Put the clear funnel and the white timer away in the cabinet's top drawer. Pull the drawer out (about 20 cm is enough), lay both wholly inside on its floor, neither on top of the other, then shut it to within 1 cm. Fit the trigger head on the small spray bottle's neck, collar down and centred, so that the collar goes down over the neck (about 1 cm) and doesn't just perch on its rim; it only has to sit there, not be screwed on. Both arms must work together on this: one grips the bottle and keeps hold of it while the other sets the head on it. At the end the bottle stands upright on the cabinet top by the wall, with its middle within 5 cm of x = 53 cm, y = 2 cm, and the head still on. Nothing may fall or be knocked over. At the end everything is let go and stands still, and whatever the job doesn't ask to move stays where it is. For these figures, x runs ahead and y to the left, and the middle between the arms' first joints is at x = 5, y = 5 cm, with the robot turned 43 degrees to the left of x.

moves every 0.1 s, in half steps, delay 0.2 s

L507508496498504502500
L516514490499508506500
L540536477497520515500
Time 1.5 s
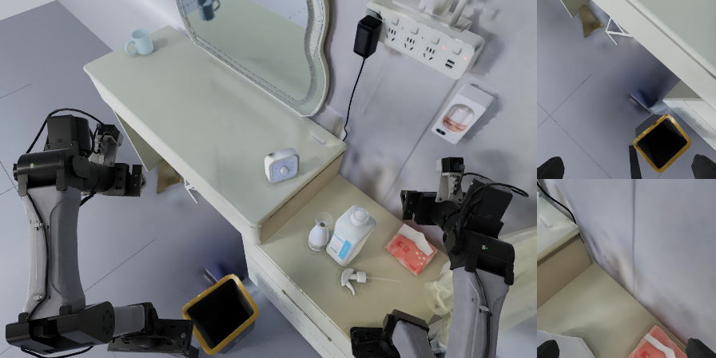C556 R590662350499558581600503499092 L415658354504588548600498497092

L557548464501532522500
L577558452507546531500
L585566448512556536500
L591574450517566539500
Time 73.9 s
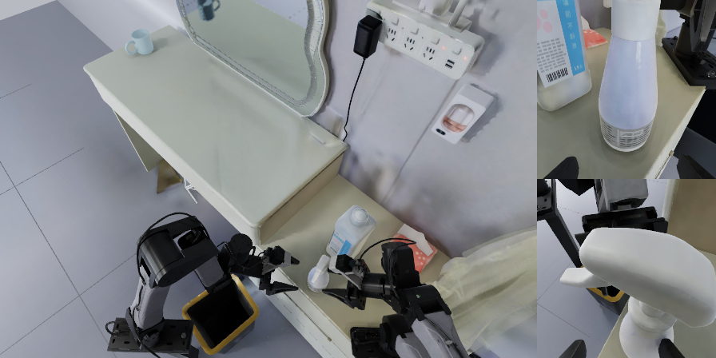C556 R535707314419552525532505594054 L518721320596524488489494401072

R485502540511512502500 L500472500506504492500
R484502537510510500500 L500472502506502492500
R491496533510508500500 L500472502506500492500
R495492530511508502500 L501472504506500492500
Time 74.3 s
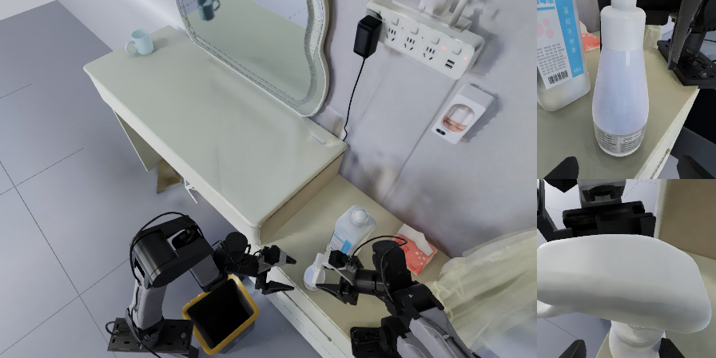C556 R532710317419552528535504594054 L517721319596523486487494401072

R499488525511506502500 L501474504507500494500
R499488523513506501500 L501478504507500494500
R499486523513504501500 L500488502
R499486523513504501500
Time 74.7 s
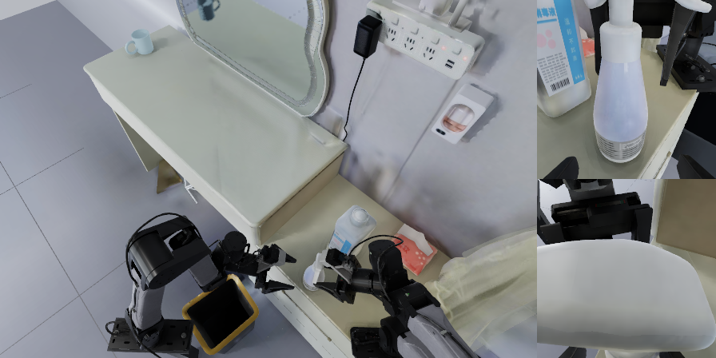C556 R532710317420553528536505593054 L518717319597521487487498401072

R501486520511504502500
R499490515508504500500
R500494510506502501500
R501496506
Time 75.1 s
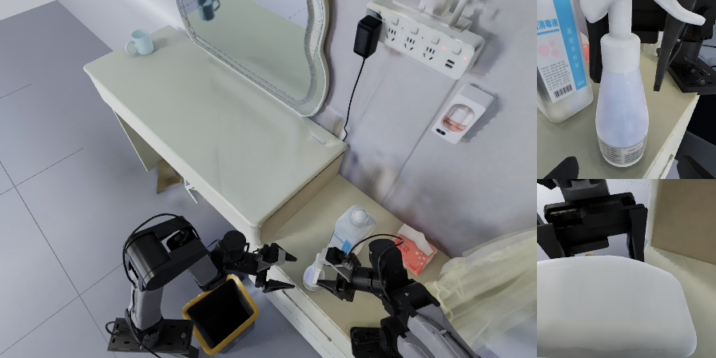C556 R532709320420551531537501593054 L518717319597520487487498401072

hold
hold
hold
R496500499
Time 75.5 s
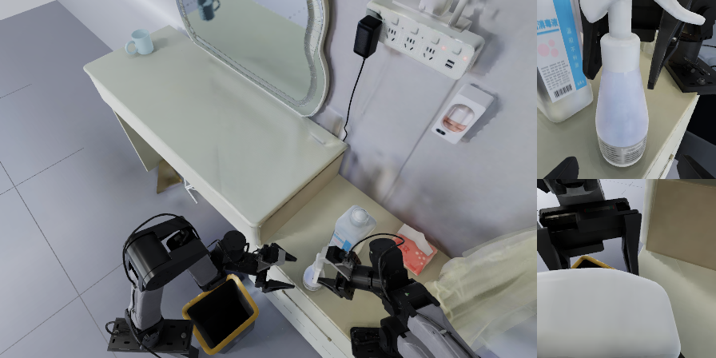C556 R532709320420550533538500593054 L518717319597520487487498401072

R492500500
R488500503
R485502506
R485502507
R487502507
R491498506
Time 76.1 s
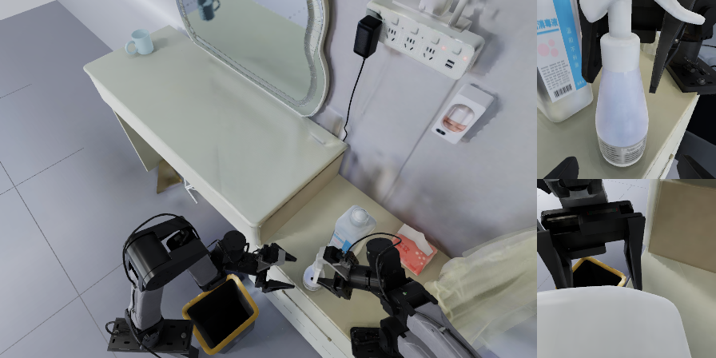C556 R530709320420551532536500593054 L518717319597520487487498401072

R495498505
R499500504
hold
hold
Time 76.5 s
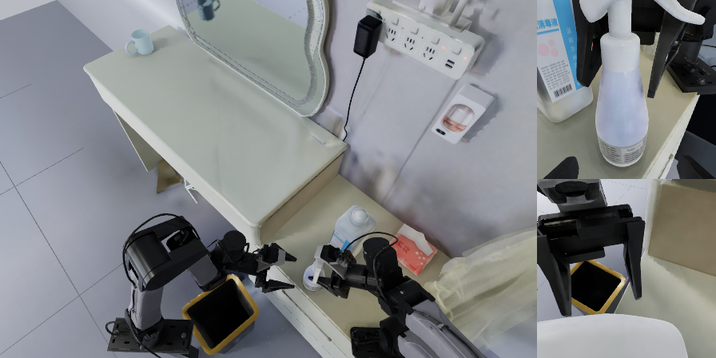C556 R529709321420550532537499593054 L518717319597520487487498401072

hold
R500502500498502500495
R500502498498500500495
R500502498500500500491
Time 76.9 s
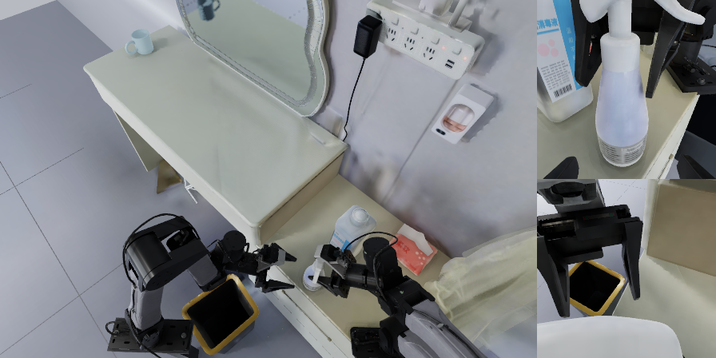C556 R529709321420550533538500593053 L518717319597520487487498401072

R500502498500500500491
R500502498500500500491
R500500500500500500491
R500500502500500500491
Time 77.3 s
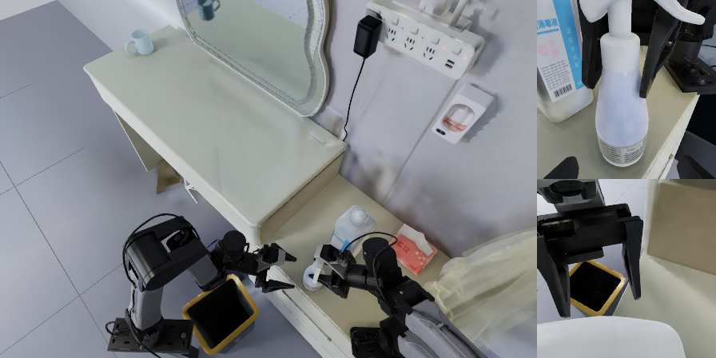C556 R528709321420550532538500593041 L518717319597520487487498401072

R502500502500500500491
R502500502500500500495
R500500500500500500495
R500488500500500500495
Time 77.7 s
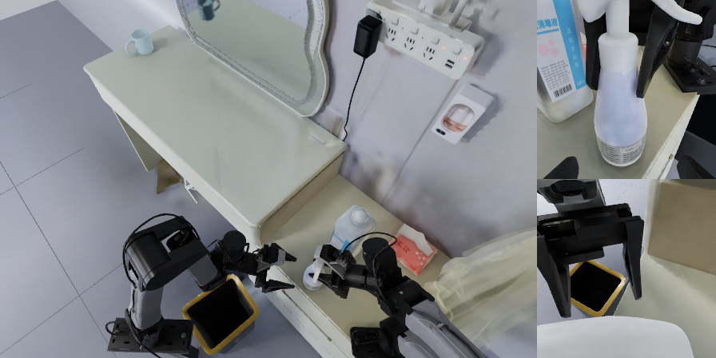C556 R528709321420550532538500593037 L518717319597520487487498401072

R500478500500500500506
R500466500
R500456500
R500460500
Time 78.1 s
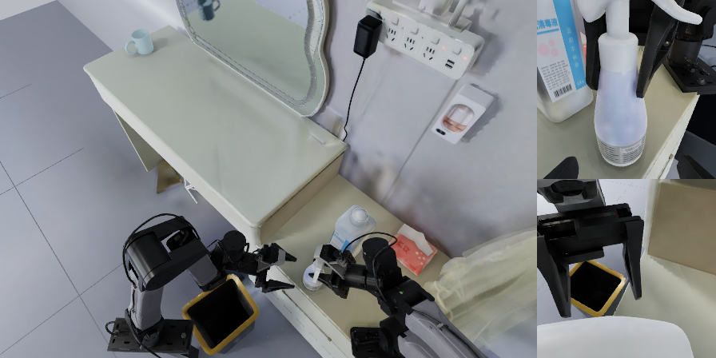C556 R528709321420551532538501593037 L518717319597520487487498401072

R499462504
R495462507507498505500
R495462507509498504500
R493462506509498504500
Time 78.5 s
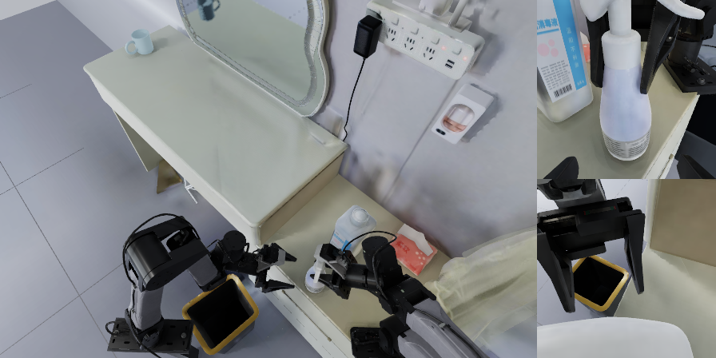C556 R529709320422554531538503592037 L518717319597520487487498401072

R493462506507498505500
R495464507509498504500
R495470507509498504500
R497482503505498503500
